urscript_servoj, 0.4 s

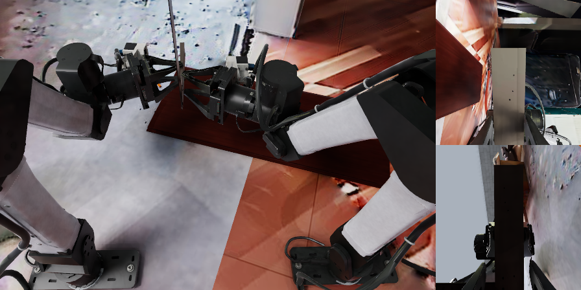R joints 31 94 32 61 -34 91, 312 48 193, 42 91 -1, -3 0 -100, 45. L joints -4 97 34 62 66 -91, 348 73 190, 35 -94 0, 3 1 100, 33. Camera -106 2 617, 54 -2 -84, -2 -100 1
servoj([0.5365, 1.6461, 0.5588, 1.0644, -0.5886, 1.5892]) # right
rq_move(130) # right
servoj([-0.0638, 1.6858, 0.5886, 1.0891, 1.1589, -1.5908]) # left
rq_move(164) # left

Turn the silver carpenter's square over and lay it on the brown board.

servoj([0.5471, 1.6367, 0.5580, 1.0455, -0.5770, 1.5914]) # right
rq_move(129) # right
rq_move(255) # left
